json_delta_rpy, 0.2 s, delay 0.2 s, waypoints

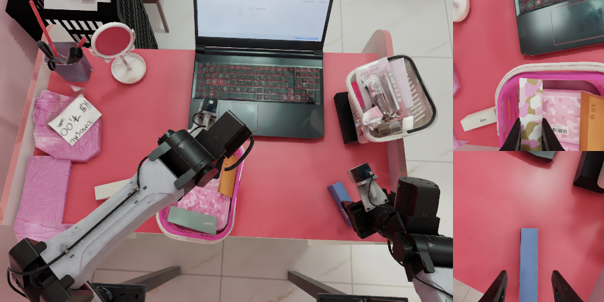R 253 -278 81, 45 23 -87, 45 -89 0, 48. L 336 85 159, 38 17 -91, -14 -96 -24, 21. Camera 144 -8 844, 27 4 -96, 4 -100 -3

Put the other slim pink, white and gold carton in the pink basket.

{"right": {"position": {"x": 0.7, "y": 0.9, "z": 0.9}, "rotation": {"roll": -0.2, "pitch": -0.1, "yaw": -0.1}, "grip": 0.51}, "left": {"position": {"x": -13.5, "y": -12.6, "z": 4.0}, "rotation": {"roll": 2.3, "pitch": -1.4, "yaw": 1.6}, "grip": 0.17}}
